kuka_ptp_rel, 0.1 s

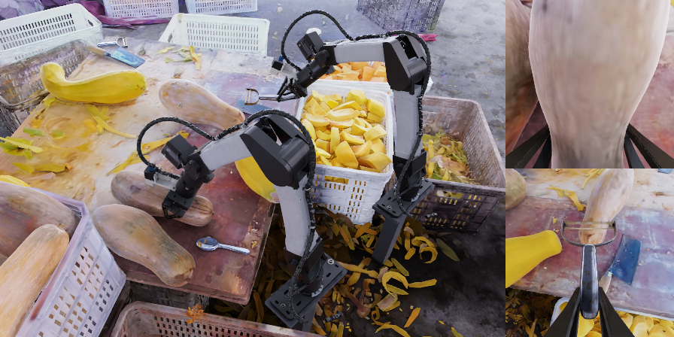R joints -5 109 84 -32 -33 -38, 478 -168 469, 51 50 -70, 69 -72 -1, 24. L joints 10 104 62 -21 -10 -18, 405 323 368, 41 25 -87, 51 -86 0, 80. Camera -281 673 1210, 53 -50 -69, -68 -73 1

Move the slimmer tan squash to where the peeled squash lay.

R: GRIP(13.7)
L: PTP_REL {A1 -0.13, A2 0.14, A3 0.65, A4 -1.06, A5 -0.02, A6 -0.20}
L: GRIP(38.0)
